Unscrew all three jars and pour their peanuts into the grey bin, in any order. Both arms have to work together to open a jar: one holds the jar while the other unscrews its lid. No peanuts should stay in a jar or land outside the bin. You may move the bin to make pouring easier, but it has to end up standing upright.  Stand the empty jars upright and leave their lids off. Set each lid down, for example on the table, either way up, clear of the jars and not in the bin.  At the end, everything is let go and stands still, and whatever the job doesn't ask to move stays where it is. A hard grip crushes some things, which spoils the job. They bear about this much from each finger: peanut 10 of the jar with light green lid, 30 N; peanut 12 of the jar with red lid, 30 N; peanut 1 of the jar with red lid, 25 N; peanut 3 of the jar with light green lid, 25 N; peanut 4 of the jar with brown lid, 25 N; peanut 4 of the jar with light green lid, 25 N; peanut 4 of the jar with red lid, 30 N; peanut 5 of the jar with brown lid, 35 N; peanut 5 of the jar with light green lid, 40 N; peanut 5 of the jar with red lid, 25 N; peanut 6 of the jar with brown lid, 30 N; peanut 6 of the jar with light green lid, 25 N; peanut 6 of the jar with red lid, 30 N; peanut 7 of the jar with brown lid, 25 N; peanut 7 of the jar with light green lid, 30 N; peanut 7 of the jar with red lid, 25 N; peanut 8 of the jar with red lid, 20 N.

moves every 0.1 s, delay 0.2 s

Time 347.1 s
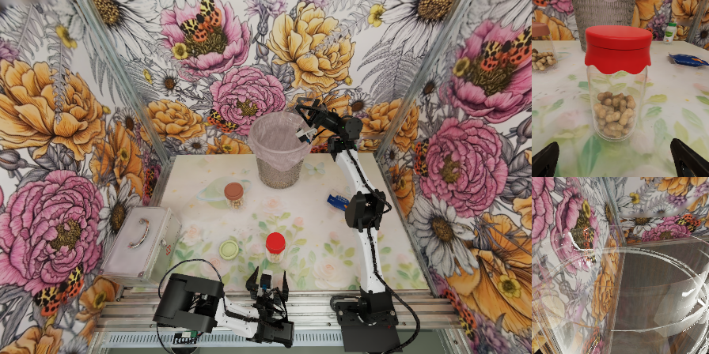C551 R523609419412459526485473405080 L499706310520517597598496481095

R500503502 L496500499505501505500
R500503502 L496500499505501506500
R500502502 L495500499505500506500
R499502502 L495500499505500506500
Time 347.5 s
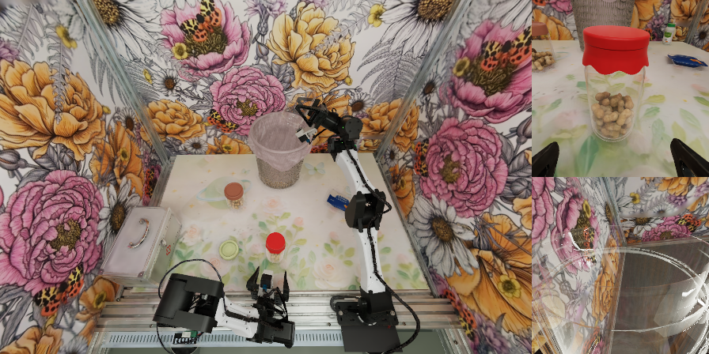C551 R523609419413459526485473405080 L500706309520517596598495480095

R499502502 L495500499505500506500
R500502501 L497500499505501505500
R500502501 L498500499505501505500
R500502501 L498500499505501504500
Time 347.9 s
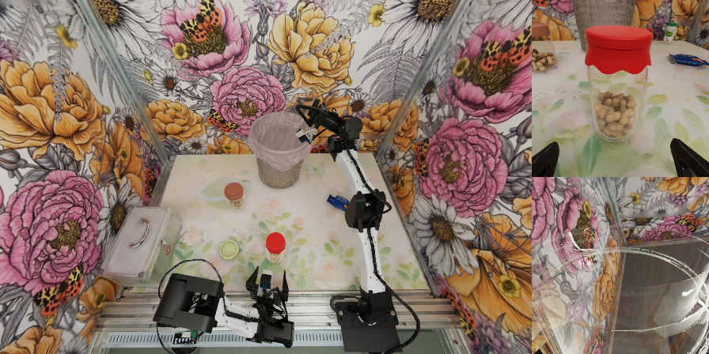C551 R523609419412459526485473405080 L499706310520517597598496480095

R500502501 L497500499505501505500
R500502501 L496500499505501505500
R500502501 L495500499505501506500
R500502501 L495500499505500506500
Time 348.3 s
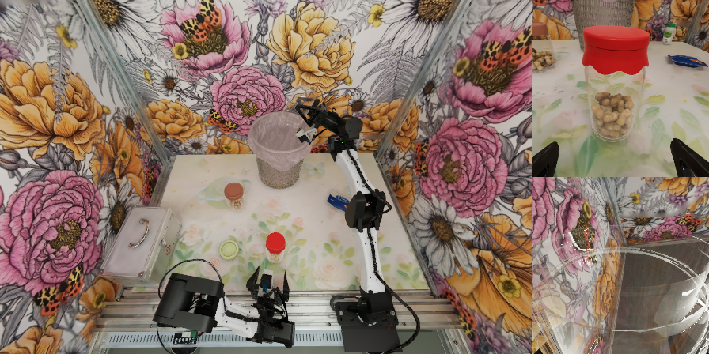C551 R523609419412459526485473405080 L500706309520517596598495480095

R500502501 L495500499505500506500
R500502501 L495500499505500506500
R500502501 L497500499505501505500
R500502501 L498500499505501505500
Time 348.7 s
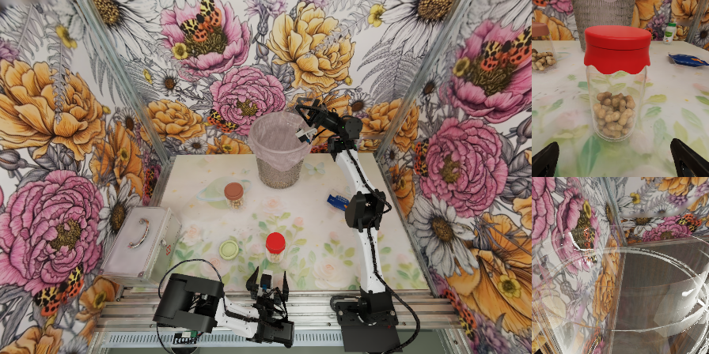C551 R523609419413459526485473405080 L499706310520517597598496481095

R499502501 L498500499505501504500
R499502501 L496500499505501505500
L496500499505501505500
R499502501 L495500499505500506500
